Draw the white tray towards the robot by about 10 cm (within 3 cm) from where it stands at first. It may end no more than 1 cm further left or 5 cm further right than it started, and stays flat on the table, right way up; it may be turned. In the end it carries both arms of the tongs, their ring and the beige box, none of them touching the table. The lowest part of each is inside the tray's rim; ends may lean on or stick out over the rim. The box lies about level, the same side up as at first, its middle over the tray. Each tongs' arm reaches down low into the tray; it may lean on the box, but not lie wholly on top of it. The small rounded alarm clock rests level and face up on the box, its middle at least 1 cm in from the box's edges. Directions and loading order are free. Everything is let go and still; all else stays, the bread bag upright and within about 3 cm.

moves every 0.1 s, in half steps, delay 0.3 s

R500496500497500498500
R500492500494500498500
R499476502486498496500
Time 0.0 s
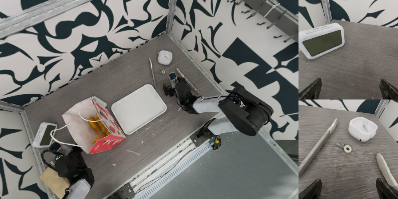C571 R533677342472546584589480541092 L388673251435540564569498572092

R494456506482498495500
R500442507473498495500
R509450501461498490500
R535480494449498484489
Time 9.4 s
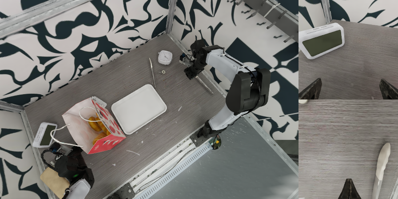C571 R563675347492599510580500560002 L388673251435540564569498572092

R586506491498498499516
R556510486496496500508
R544522483496494500509
R538532484496492500509
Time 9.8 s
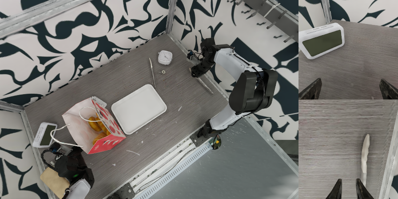C571 R576674349492599513582499557032 L388673251435540564569498572092

R528554485494494501505
R521570492
R505578496
R498580499
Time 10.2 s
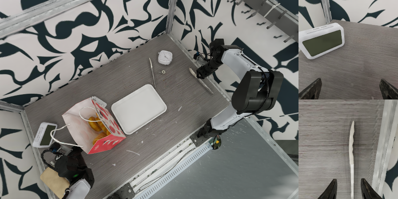C571 R583676348493599512582499558041 L388673251435540564569498572092

R497568501
R497554501
R498540499498498499495
R499534494497498501495
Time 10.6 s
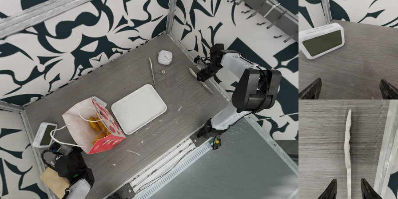C571 R584683347492599511581500559041 L388673251435540564569498572092

R496534491494500501490
R498534489493500500490
R496532488493500500490
R497534486493500500490
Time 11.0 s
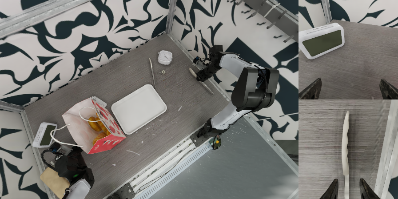C571 R584684349492599514581498559033 L388673251435540564569498572092

R497534486493500500490
R497534486493500500490
R497524486493500500491
R497516486493500500493
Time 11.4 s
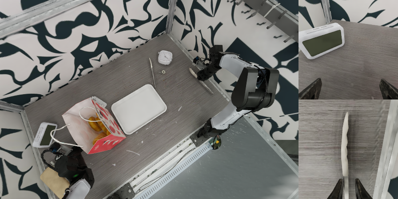C571 R584685349492599514581498559018 L388673251435540564569498572092

R497494486493500500494
R497472486493500500495
R498456489493500500495
R497444493496500500495
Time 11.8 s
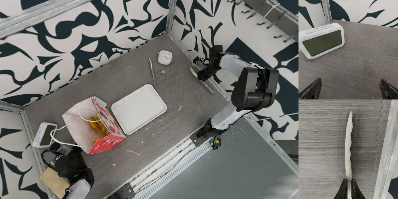C571 R584685349492599514581498559008 L388673251435540564569498572092

R498452492497500501505
R497468486
R498488485493500500500
R499498487493500500500
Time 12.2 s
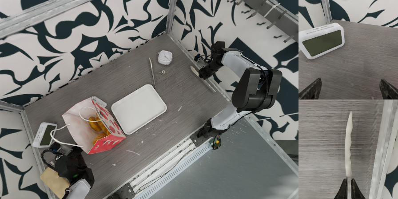C571 R584677349492599513581499559008 L388673251435540564569498572092

R498500492
R499502494
R498502496
hold
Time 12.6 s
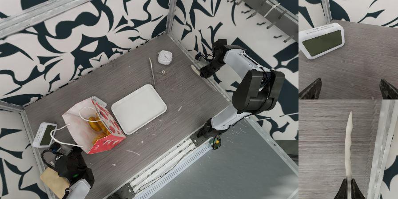C571 R584675348492599511581500559008 L388673251435540564569498572092

hold
hold
R490504496500496500500
R481502493500492500500
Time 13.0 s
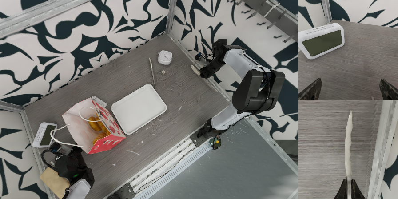C571 R584675347492599510581500559008 L388673251435540564569498572092

R454504483500482500500
R429504474500472500500
R412504463500464500500
R411506460500464500500
R419508463500466500500
R420510466500466500500
R418510465500466500500
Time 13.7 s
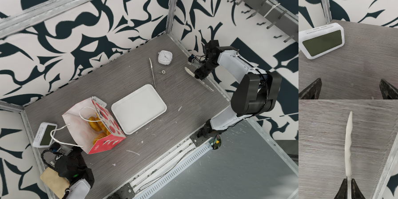C571 R572674344491599509569500572008 L388673251435540564569498572092

R418510465500466500500
R418510465500466500500
R420508466500466500500
R420508466500466500500
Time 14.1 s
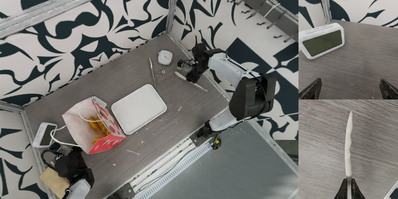C571 R558674339489599507554500584008 L388673251435540564569498572092

R419508468500466500500
R418508469500466500500
R417508474500466500500
R417512474498466499500
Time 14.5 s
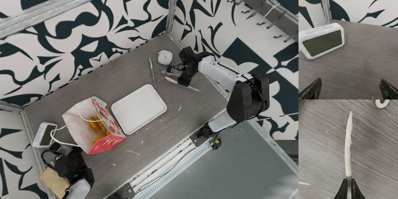C571 R545674333488599505537500593008 L388673251435540564569498572092

R418516472497466498500
R420518469495466497500
R419518468495466497500
R420518466495466497500
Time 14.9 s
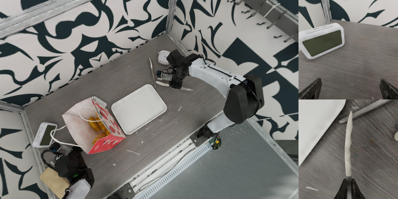C571 R531673329486599505519498598008 L388673251435540564569498572092

R421518464493466496500
R421518464493466496500
R421518464493464496500
R424520464494464494500
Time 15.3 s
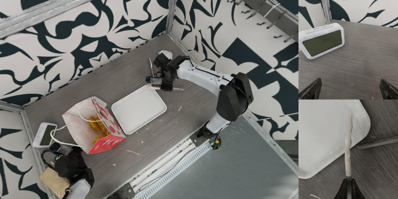C571 R517673325485599502501498600008 L388673251435540564569498572092

R423522461494464494500
R424522459494464494500
R426522460494464494500
R426522460494464494500
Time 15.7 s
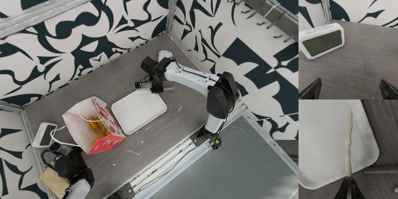C571 R502673321485599500482498598008 L388673251435540564569498572092

R426524460495464492500
R433524460495466492500
R436530459494464491500
R436536459494464491500
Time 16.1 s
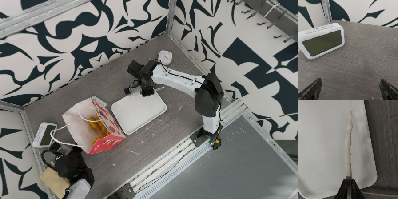C571 R488672316484599497464497593008 L388673251435540564569498572092

R449558465495472490500
R466578467495480490500
R492588476493490489500
R499586487495494492500
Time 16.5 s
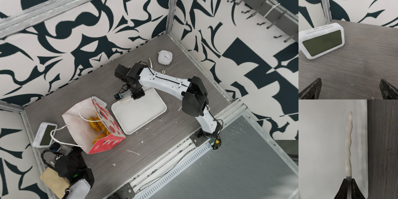C571 R475674312484599496449496586008 L388673251435540564569498572092

R500574493496498495500
R500566493496498495500
R499552494498498496516
R502546494496498495516
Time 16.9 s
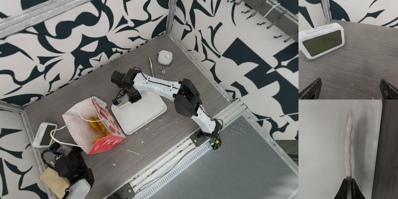C571 R474682310488599493445499584008 L388673251435540564569498572092

R505542492496498495511
R508542491495498492500
R508532491495500492500
R508520491495500492500
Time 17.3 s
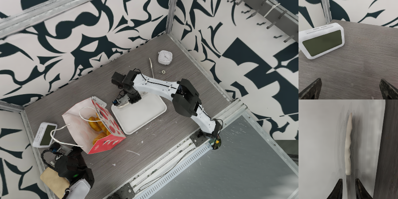C571 R473683310486599494445497583022 L388673251435540564569498572092

R511492493495500492500
R511464498495500492500
R516456508496508495500
R525466513496514495500
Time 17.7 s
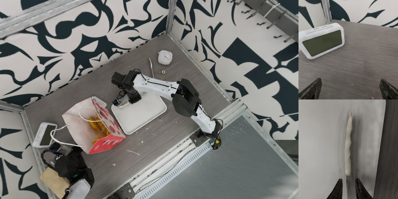C571 R473683310487599494445498583023 L388673251435540564569498572092

R540488523494530491500
R541488533496544495500
R538486538498552499500
R536486540501556503500
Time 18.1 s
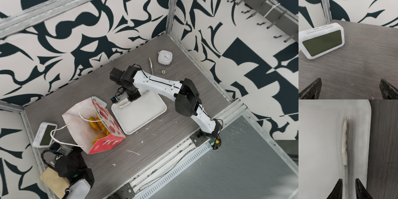C571 R474676312487599494449498586023 L388673251435540564569498572092

R529490544502558504500
R526494549504558505500
R525498554505560503500
R528498553507560504500
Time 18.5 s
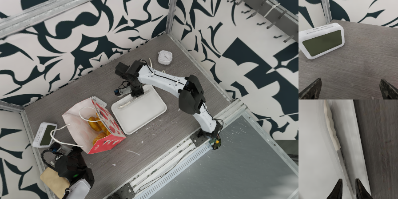C571 R480674318486599495471500596023 L388673251435540564569498572092

R528496553507560504500
R527494555507560504500
R526492557508560505505
R527494555508562505505
